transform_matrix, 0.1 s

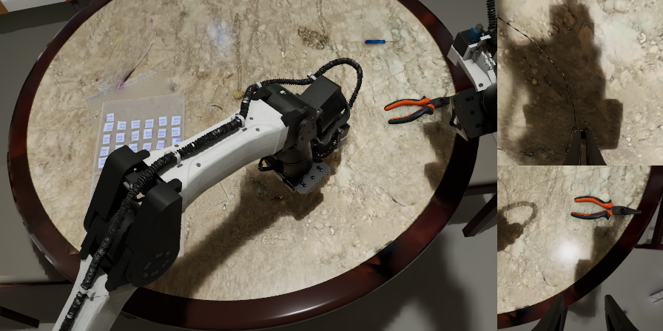R 420 -287 167, 39 14 -91, 34 -94 0, 40. L 379 -34 33, 9 -11 -99, -73 -68 1, 5. Camera 10 -17 727, 50 10 -86, 5 -99 -9
right matrix: 0.856 0.340 0.388 0.420 0.312 -0.940 0.137 -0.287 0.412 0.004 -0.911 0.167; gripper: 0.040
left matrix: 0.677 -0.731 0.091 0.379 -0.723 -0.683 -0.109 -0.034 0.142 0.009 -0.990 0.033; gripper: 0.005

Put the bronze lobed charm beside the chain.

right matrix: 0.856 0.341 0.388 0.420 0.312 -0.940 0.137 -0.287 0.412 0.004 -0.911 0.168
left matrix: 0.681 -0.724 0.106 0.381 -0.716 -0.690 -0.106 -0.034 0.150 -0.003 -0.989 0.036; gripper: 0.002
